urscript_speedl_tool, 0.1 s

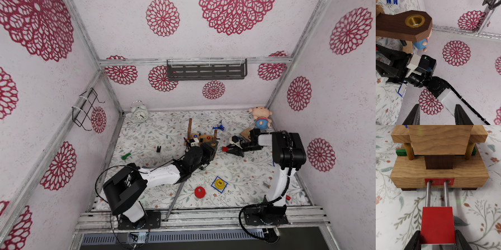R 246 858 513, -85 50 15, 18 1 98, 32. L 133 672 425, 71 17 68, 5 -98 18, 36. Camera 891, -1 77 64, 100 1 0

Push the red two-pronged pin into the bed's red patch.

speedl(in_tool([0.011, 0.001, 0.008, 0.01, -0.04, 0.06]), a=5) # right
rq_move(255) # right
speedl(in_tool([0.000, 0.000, 0.000, 0.00, 0.00, 0.00]), a=5) # left
rq_move(160) # left
